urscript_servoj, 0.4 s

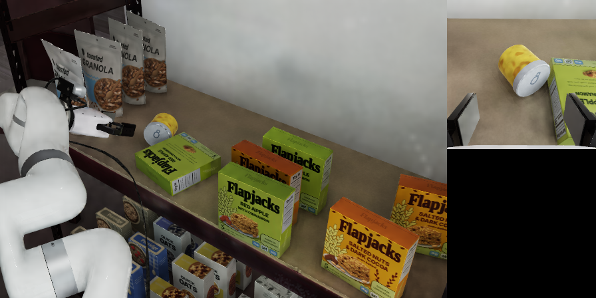R joints 64 37 -124 -63 79 81, 493 520 92, 86 -22 -46, -20 -98 9, 87. Camera -213 -326 744, 66 50 -56, 60 -80 0
servoj([1.1251, 0.6490, -2.1701, -1.1056, 1.3704, 1.4217])
rq_move(4)

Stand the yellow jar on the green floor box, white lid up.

servoj([1.0322, 0.5184, -2.0003, -1.0099, 1.1668, 1.2520])
rq_move(1)
